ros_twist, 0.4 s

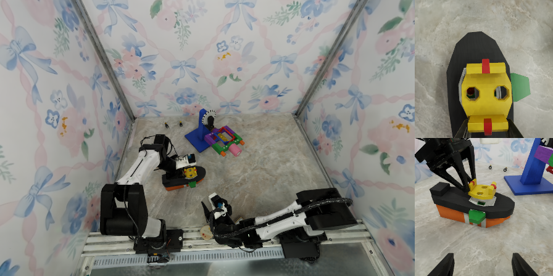R 118 88 127, 85 46 -26, 48 -88 0, 55. L 258 205 117, 8 -49 -87, -99 -16 0, 32. Camera -123 113 859, 62 -3 -78, -5 -100 1

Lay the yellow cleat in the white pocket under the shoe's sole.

right_twist: {linear: {x: 0.000, y: 0.000, z: 0.000}, angular: {x: 0.00, y: 0.00, z: 0.00}}
right_gripper: {position: 0.056}
left_twist: {linear: {x: 0.004, y: 0.001, z: -0.006}, angular: {x: 0.01, y: 0.00, z: 0.02}}
left_gripper: {position: 0.000}
